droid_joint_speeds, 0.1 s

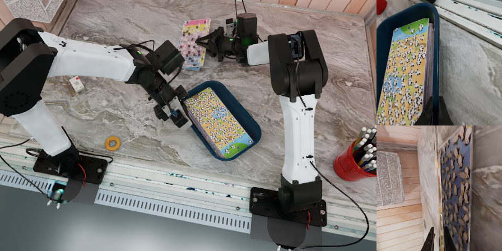R joints 21 140 87 24 -48 63, 496 17 29, 28 90 -34, -4 -34 -94, 11. L joints -42 96 53 -27 41 94, 174 -3 61, -26 -66 -71, -65 66 -37, 7. Camera -145 -60 725, 42 8 -91, 18 -98 0

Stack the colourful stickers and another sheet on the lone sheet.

[0.06, -0.17, 0.32, -1.14, 0.35, -0.59, 0.84, 0.00, 0.00, 0.00, 0.00, 0.00, 0.00, 1.00]
